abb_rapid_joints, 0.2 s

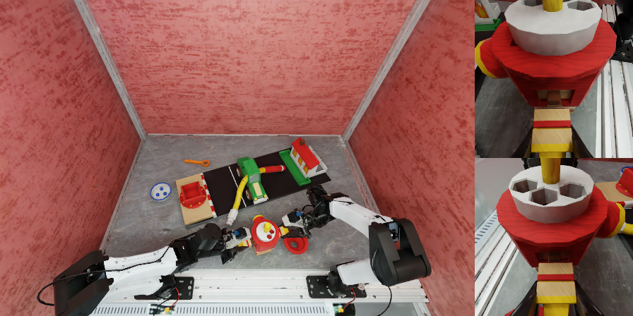R joints 11 83 40 -52 -62 -95, 164 -120 98, -21 85 -48, 97 23 0, 31. L joints -59 58 14 14 12 8, 126 24 90, 25 -84 -49, -96 -28 0, 31. Camera -119 58 886, 63 -1 -78, -1 -100 1
T_ROB_R: MoveAbsJ [11.3,83.3,40.4,-51.6,-61.6,-94.9], vmax, fine, tool0;
T_ROB_R: g_MoveTo 30.7;
T_ROB_L: MoveAbsJ [-58.7,58.4,14.3,14.0,12.3,7.6], vmax, fine, tool0;
T_ROB_L: g_MoveTo 30.8;

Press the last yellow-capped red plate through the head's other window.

T_ROB_R: g_MoveTo 0.0;
T_ROB_L: MoveAbsJ [-58.8,58.4,14.9,14.5,12.5,7.9], vmax, fine, tool0;
T_ROB_L: g_MoveTo 0.0;
